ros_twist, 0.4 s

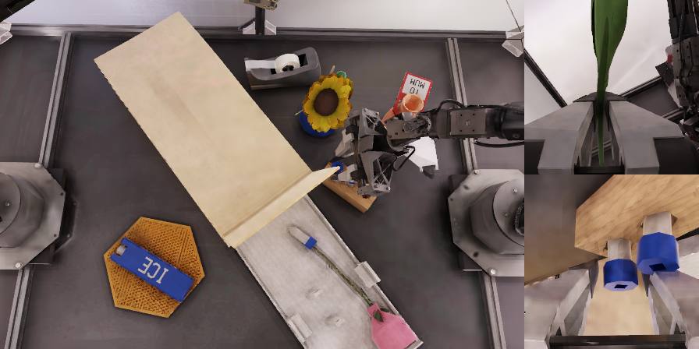R 93 -148 61, -4 53 -85, -100 -5 1, 31. L 215 -96 437, -12 -98 -16, -90 17 -39, 4. Camera -148 -5 773, 30 0 -95, 1 -100 1

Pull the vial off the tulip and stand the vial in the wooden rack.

right_twist: {linear: {x: -0.001, y: -0.019, z: 0.025}, angular: {x: 0.00, y: 0.00, z: 0.00}}
right_gripper: {position: 0.030}
left_twist: {linear: {x: 0.003, y: -0.005, z: -0.024}, angular: {x: 0.04, y: 0.06, z: 0.02}}
left_gripper: {position: 0.000}
